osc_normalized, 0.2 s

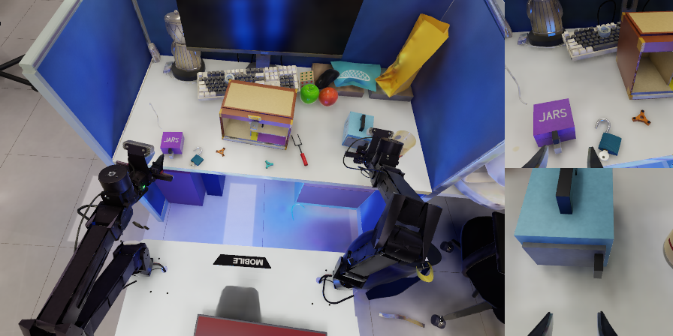R 418 -406 98, 76 -10 -64, -15 -99 -2, 27. L 293 277 200, 93 -18 -31, -18 -98 1, 27. Camera -118 -21 908, 48 1 -88, 6 -100 2

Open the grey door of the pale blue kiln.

[0.104, -0.075, -0.063, 0.002, 0.096, -0.065, 0.41, -0.004, -0.003, 0.015, -0.002, 0.000, -0.007, 0.36]
